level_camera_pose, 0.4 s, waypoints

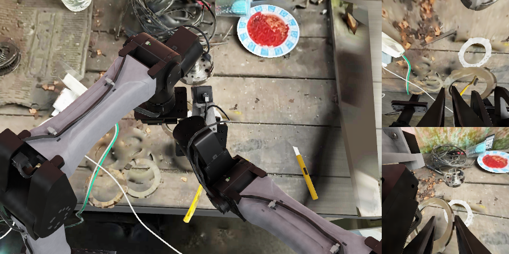R 6 687 274, -18 59 79, 98 13 13, 36. L -58 693 274, 0 100 -1, 100 0 3, 13. Camera 811, 0 94 35, 100 0 0
R501672319482559579598513513036 L486673318500600499600500503013

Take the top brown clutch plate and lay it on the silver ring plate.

R503673319484559579599511512036 L486673318500600500600500503000
